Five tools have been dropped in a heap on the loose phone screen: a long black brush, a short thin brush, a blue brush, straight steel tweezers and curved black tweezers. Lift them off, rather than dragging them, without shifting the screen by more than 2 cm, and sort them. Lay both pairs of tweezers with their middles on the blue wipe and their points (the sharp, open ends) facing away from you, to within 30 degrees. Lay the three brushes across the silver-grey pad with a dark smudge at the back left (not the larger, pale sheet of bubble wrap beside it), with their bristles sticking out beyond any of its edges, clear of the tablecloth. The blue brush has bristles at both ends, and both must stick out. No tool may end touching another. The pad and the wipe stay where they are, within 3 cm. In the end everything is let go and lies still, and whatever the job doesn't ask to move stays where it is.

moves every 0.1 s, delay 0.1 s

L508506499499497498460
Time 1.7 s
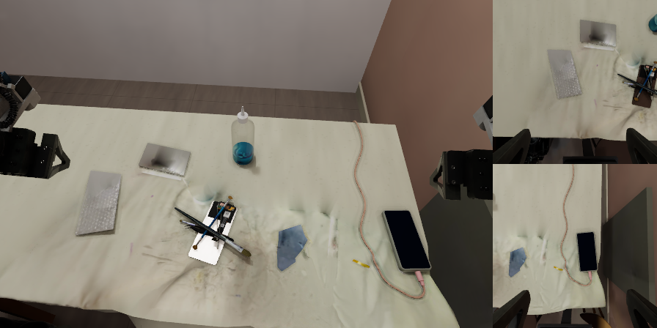C553 R592601317504588548600499493094 L416603328503589546600501491094

L517512499498494497460
L532522498496489494460
L542526497496483493468
L549530496496477491478
L551532497496471490494
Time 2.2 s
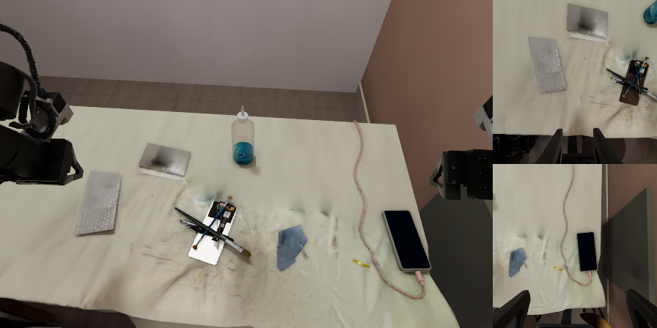C553 R592601317504588548600499493094 L428613327507592537600494496027

L552534499496467490500
L553534501496465490500
L554538504495464491500
L555542504493464491500
L556542504493464492500
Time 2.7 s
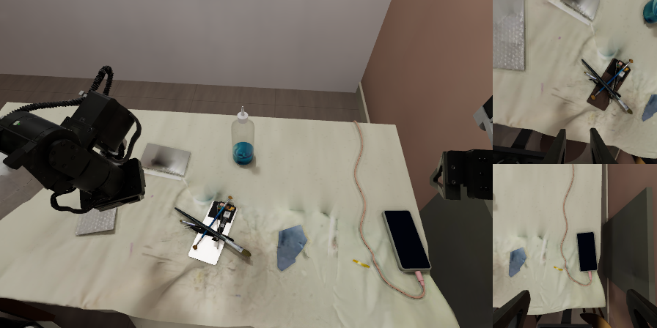C553 R592601317504588548600499493094 L453628324507596528595485526024

L556541503494465492500
L557541502494465493500
L557542501494465493500
L557542501493466494500
L559538503494467494500
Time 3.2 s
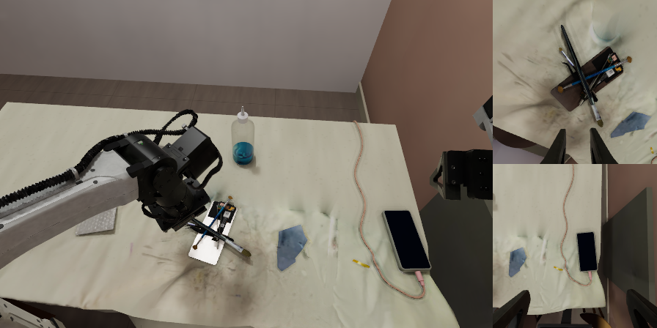C553 R592601317504588548600499493094 L477648323505598518578485560024

L552532504495471495500
L544530502495476497500
L525527499494483500500
L513524497494489502500
L504517496495493503500
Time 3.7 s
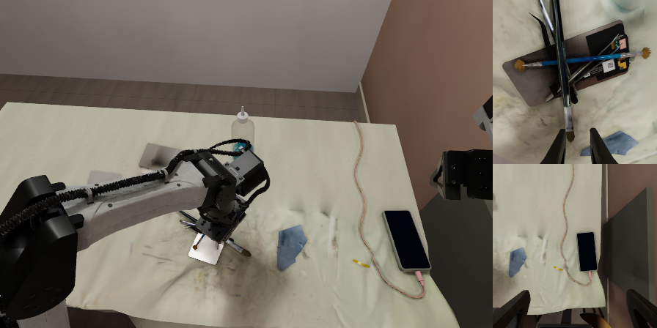C553 R592601317504588548600499493094 L493664324502599512558489581024

L502512497496496503500
L503506497497498502500
L503502497
L503500497
L503499497
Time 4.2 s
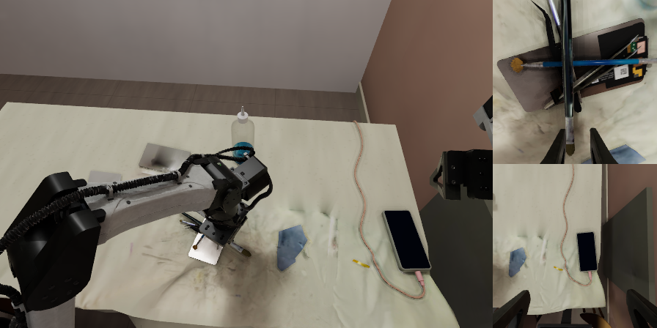C553 R592601317504588548600499493094 L493668324500600509554492584024

L502499497
L502499497
L502499497
L502499497
L502499497
L501500496
L498501495
L497502495498500502500
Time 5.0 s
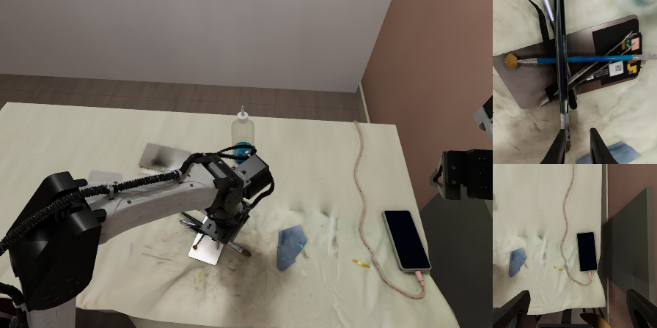C553 R592601317504588548600499493094 L495667325501600510554491584024

L497501495498500502500
L496511496497500504506
L496520497496500505506
L495524496495500506500
L495523496496500506500
L497513497497500503500
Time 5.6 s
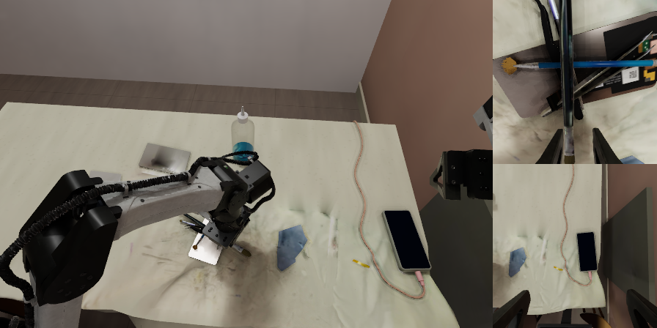C553 R592601317504588548600499493094 L494673324497600506554497584029

L498508498
L498504498
L497504498
L497504498
L496504497
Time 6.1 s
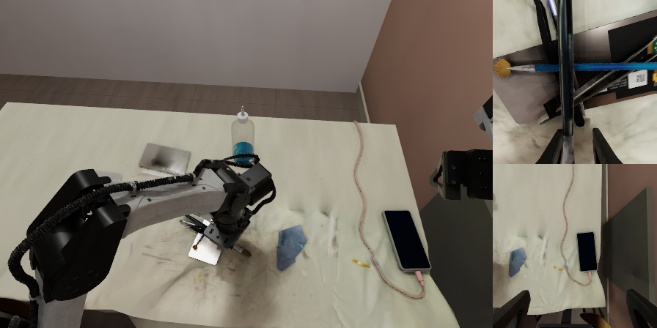C553 R592601317504588548600499493094 L494675324496600505554497584029

L496504497
L496504497
L496504497498500503500
L496504497498500503500
L496504497
L496502497
L496501498
L496501497
L496501497
L496501498
L496501498
L496501498
L496501497
L496501497
L496501498
L498500499499500501470
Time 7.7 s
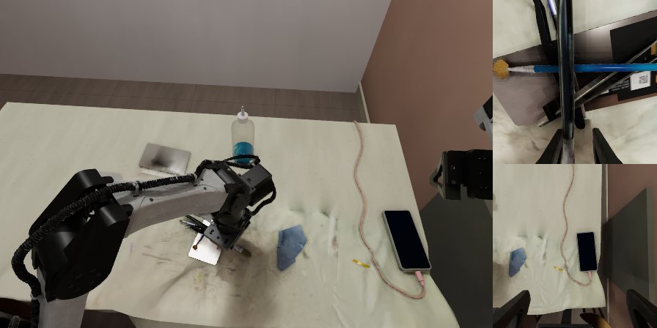C553 R592601317504588548600499493094 L494676324496600505554498584029

L500500500500500500470
L500500500500500500489
L500500500500500500492
L500500500500500500492
L500500500500500500492
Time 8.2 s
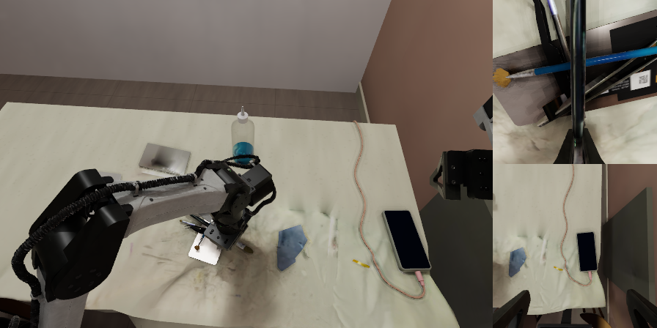C553 R592601317504588548600499493094 L494676324496600505554498584009

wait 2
L501492501501500498492
L503483502503500496492
L504466506506501492492
L504448511510503489492
L492446527511512489492
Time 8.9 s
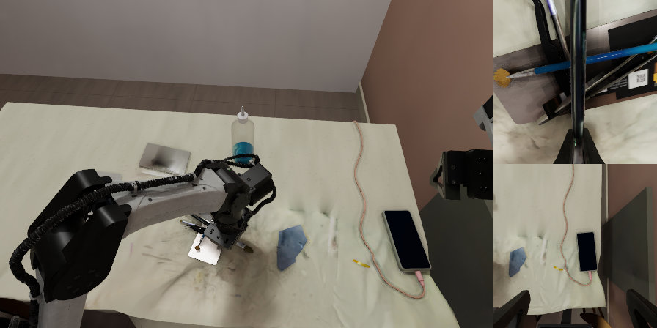C553 R592601317504588548600499493094 L494673324498600506554496584009

L478453540511522493492
L462473551509529499492
L457486555507534503492
L459490553507538504492
L463491553507541505492
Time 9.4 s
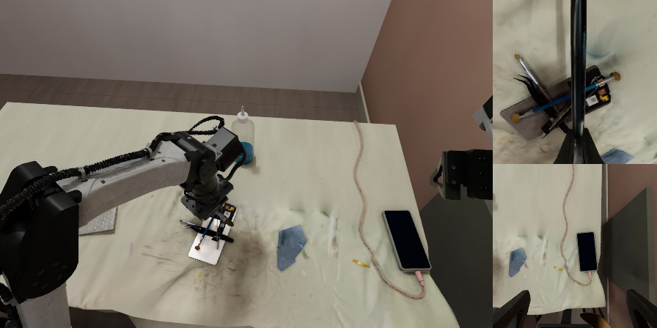C553 R592601317504588548600499493094 L483662340505599515571486570009

L462497552506542506492
L460503551505542508492
L458504550504542508492
L458503550504542509492
L459503547503541509492
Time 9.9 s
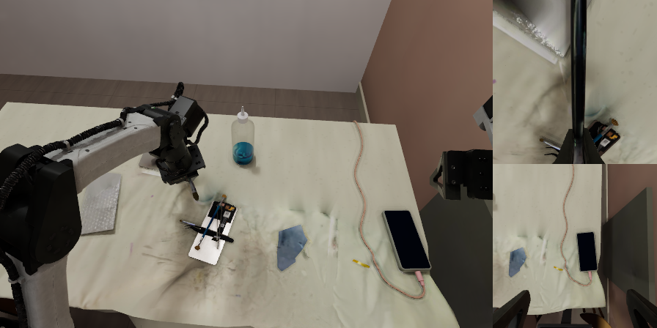C553 R592601317504588548600499493094 L466662361506598519594488533009

L460506544502541509492
L468517529497534508492
L476528516494527507492
L487531501491519505492
L493528494491513503492
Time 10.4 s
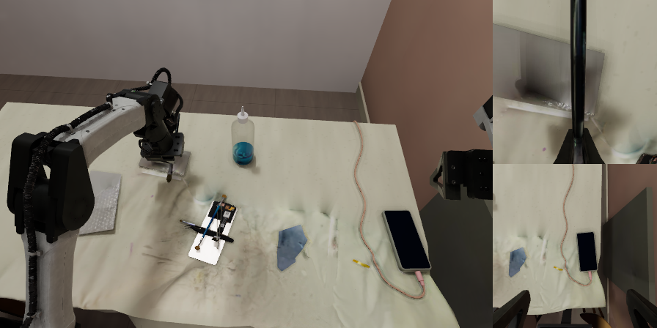C553 R592601317504588548600499493094 L452668376503598518600497498009

L496519495494508501492
L496512497496505500492
L497506499497503500492
L497504499
L496503499
